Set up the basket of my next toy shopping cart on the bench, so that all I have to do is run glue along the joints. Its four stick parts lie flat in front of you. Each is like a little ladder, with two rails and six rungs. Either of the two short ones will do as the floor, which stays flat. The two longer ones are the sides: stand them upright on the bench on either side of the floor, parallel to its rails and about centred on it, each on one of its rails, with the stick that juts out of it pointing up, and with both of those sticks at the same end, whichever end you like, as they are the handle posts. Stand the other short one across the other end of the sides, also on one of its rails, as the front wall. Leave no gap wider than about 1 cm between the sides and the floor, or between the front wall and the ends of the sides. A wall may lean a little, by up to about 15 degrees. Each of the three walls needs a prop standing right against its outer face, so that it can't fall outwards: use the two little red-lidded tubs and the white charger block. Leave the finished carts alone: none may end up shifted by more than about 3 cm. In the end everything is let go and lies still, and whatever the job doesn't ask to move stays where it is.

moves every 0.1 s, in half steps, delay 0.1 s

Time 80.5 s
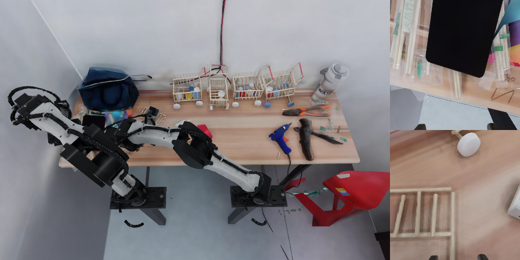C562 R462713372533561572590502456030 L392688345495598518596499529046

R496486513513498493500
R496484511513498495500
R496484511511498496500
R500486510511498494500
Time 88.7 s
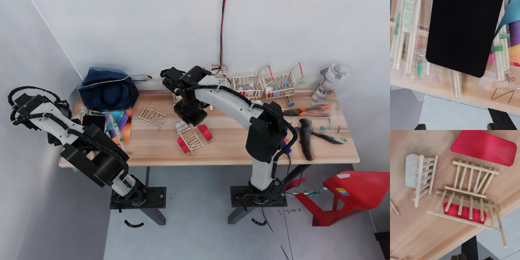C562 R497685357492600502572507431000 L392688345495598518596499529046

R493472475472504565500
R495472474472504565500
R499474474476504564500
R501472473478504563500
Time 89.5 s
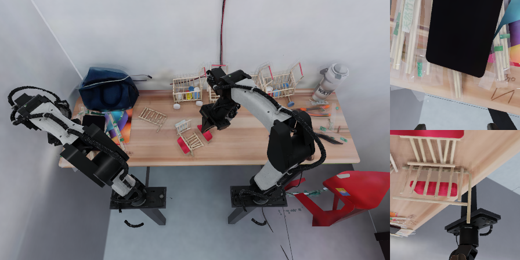C562 R510687347453585475556506418000 L392688345495598518596499529046

R511506482511492526500
R501500494515492524500
R496500499514494522500
R494500501514496522500
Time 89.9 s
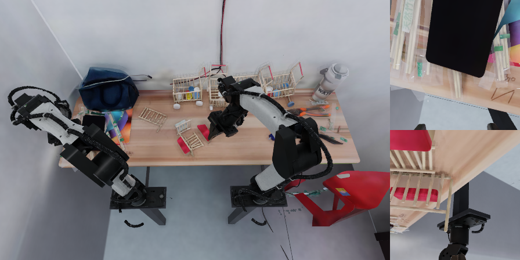C562 R514690344451583473558507419000 L392688345495598518596499529046

R496502501514496520500
R494502501514496520500
R493498503514496520500
R491498504514498520500
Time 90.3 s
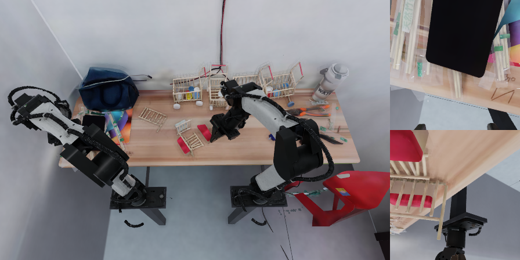C562 R516693343451583473558508419000 L392688345495598518596499529046

R491498504514498518500
R491498504514498518500
R489492506512498518500
R487490509512498518500
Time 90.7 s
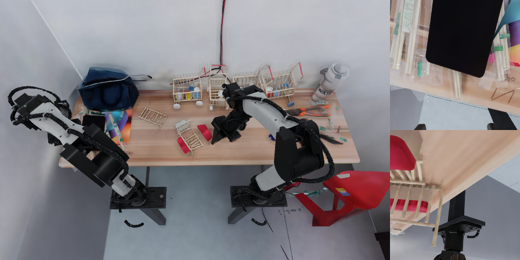C562 R517695342451583473558508419000 L392688345495598518596499529047

R485486509512498518500
R483486507512498518500
R483486505512498518500
R483486505512498518500
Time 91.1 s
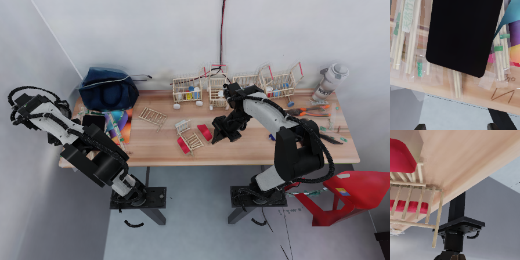C562 R517695342450583474558509419000 L392688345495598518596499529046

R487486505509498515500
R489490506506498511500
R494496503503500506500
hold
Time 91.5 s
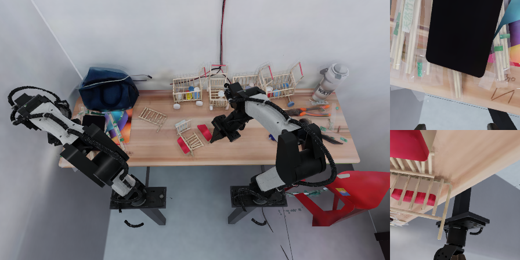C562 R516694343445580477558516420000 L392688345495598518596499529046

hold
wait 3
R498496502506498491500
R494494503511494484500
R486488511521492473514
